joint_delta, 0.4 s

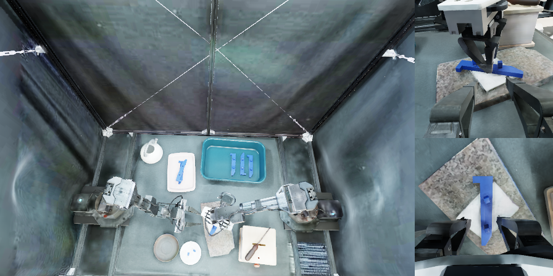R joints 8 20 7 0 62 127, -74 -44 52, 0 0 -100, -45 -89 0, 41. L joints -7 23 57 0 -70 1, -61 35 70, -14 -97 -18, -99 15 -1, 34. Camera -219 19 1258, 45 -1 -89, 2 -100 2

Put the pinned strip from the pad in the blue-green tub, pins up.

R500506516500482499499 L500500500500500500501
